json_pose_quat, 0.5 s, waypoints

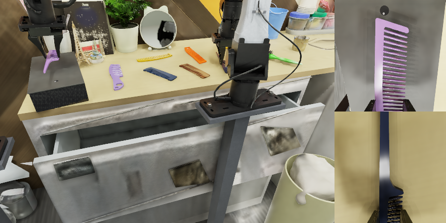R 250 -411 13, 1 0 -100, -29 -96 0, 23. L 260 125 100, 14 6 -99, 6 -100 -5, 30. Camera -386 9 302, 79 -26 -56, -31 -95 -1
{"right": {"position": [0.250, -0.411, 0.013], "rotation": [0.000, -0.989, 0.146, -0.005], "gripper": 0.023}, "left": {"position": [0.260, 0.125, 0.100], "rotation": [0.029, -0.997, -0.027, -0.069], "gripper": 0.030}}

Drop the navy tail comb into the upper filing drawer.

{"right": {"position": [0.247, -0.410, 0.006], "rotation": [0.004, -0.989, 0.146, 0.009], "gripper": 0.000}, "left": {"position": [0.177, 0.050, 0.105], "rotation": [0.009, -0.918, 0.394, -0.048], "gripper": 0.000}}
